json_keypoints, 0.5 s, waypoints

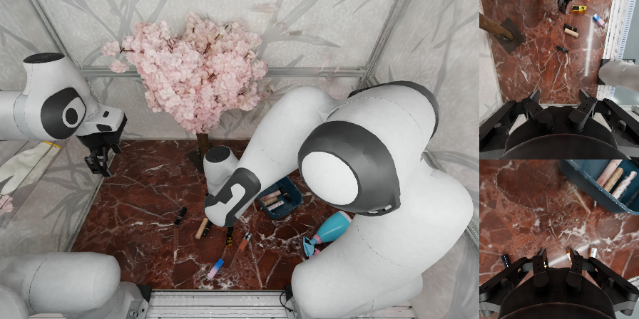R 298 -15 78, 0 0 -100, -48 -88 0, 52. L 333 311 329, 1 2 -100, -100 -2 -1, 85. Camera -117 -76 872, 65 0 -76, 0 -100 -1
{"right": {"points": [298.4, -15.3, 197.9, 315.5, 16.3, 77.9, 281.3, -46.8, 77.9]}, "left": {"points": [332.2, 309.0, 448.6, 280.6, 309.9, 328.3, 385.5, 312.0, 329.0]}}

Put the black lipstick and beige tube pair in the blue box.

{"right": {"points": [265.1, 62.9, 173.2, 277.1, 96.5, 53.1, 252.4, 29.1, 53.3]}}
